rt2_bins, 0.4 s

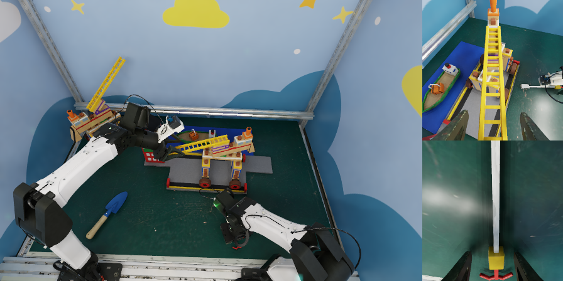R 139 -184 17, 0 -1 -100, 34 -94 1, 46. L 360 27 263, 23 -79 -57, -95 -32 5, 59. Camera -115 -76 901, 62 -1 -78, 3 -100 3

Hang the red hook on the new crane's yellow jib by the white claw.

0 128 128 128 128 128 128 128 129 124 134 118 125 128 88
